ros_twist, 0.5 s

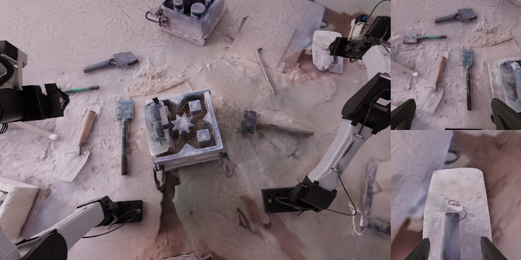R 585 -615 63, 65 -16 -75, -24 -97 0, 61. L 278 360 348, 49 1 -87, 3 -100 1, 92. Camera 60 26 773, 28 -2 -96, -7 -100 0

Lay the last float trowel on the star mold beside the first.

right_twist: {linear: {x: 0.017, y: -0.015, z: -0.023}, angular: {x: 0.00, y: -0.01, z: -0.01}}
right_gripper: {position: 0.062}
left_twist: {linear: {x: 0.000, y: 0.000, z: 0.000}, angular: {x: 0.00, y: 0.00, z: 0.00}}
left_gripper: {position: 0.092}
